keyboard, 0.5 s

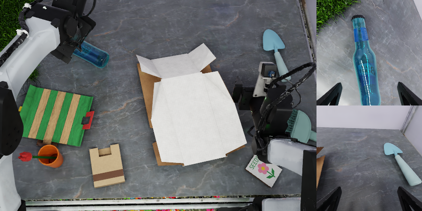R 317 781 382, 5 41 91, 100 -6 -3, 93. L -199 757 487, -10 90 42, 56 -30 77, 89. Camera 850, 5 93 36, 100 -5 0

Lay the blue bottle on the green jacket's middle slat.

L> d7 r5 w2 k2 q2 l4 x1
